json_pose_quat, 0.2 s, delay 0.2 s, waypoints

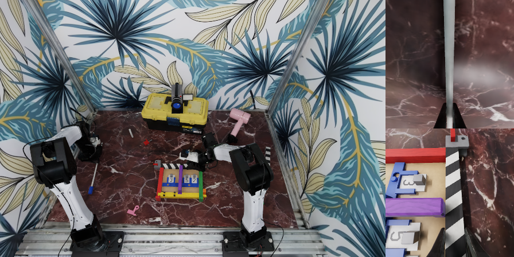R 334 -54 25, 0 71 -70, 100 -1 -1, 22. L 356 420 23, -7 -3 -100, 14 -99 2, 6. Camera -109 -63 898, 62 -1 -79, 0 -100 2
{"right": {"position": [0.334, -0.054, 0.025], "rotation": [0.273, -0.657, -0.648, -0.272], "gripper": 0.022}, "left": {"position": [0.356, 0.420, 0.023], "rotation": [0.012, 0.997, 0.068, -0.037], "gripper": 0.006}}

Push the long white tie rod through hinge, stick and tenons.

{"right": {"position": [0.333, -0.052, 0.025], "rotation": [0.270, -0.660, -0.647, -0.271], "gripper": 0.009}, "left": {"position": [0.361, 0.390, 0.043], "rotation": [0.000, 0.991, -0.133, -0.011], "gripper": 0.000}}
